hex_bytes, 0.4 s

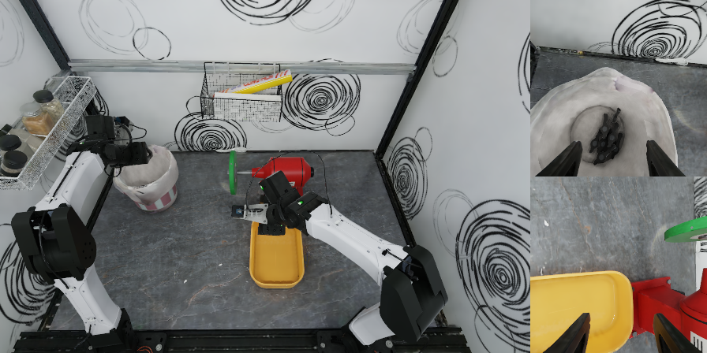R -4 696 433, -40 81 42, 5 -44 90, 59. L -400 654 640, 11 72 68, 98 -17 3, 59. Camera 883, 1 76 64, 100 -1 0

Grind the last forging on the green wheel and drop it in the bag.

8008008008008008005847FF8007F6800800800577
